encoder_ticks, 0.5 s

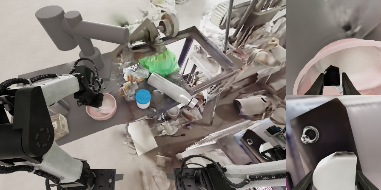R joints -80 124 77 -43 -13 -99, 103 -588 -30, 23 5 -97, 32 -95 2, 69. L joints 4 103 61 -39 2 17, 339 243 29, 16 -3 -99, -23 -97 -1, 30. Camera 22 1 623, 53 0 -85, -1 -100 -1
1135,3460,2920,1555,1895,924,69,2093,3214,2743,1599,2073,2242,30

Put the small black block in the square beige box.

1133,3456,2918,1553,1895,923,82,2093,3212,2747,1592,2073,2242,18
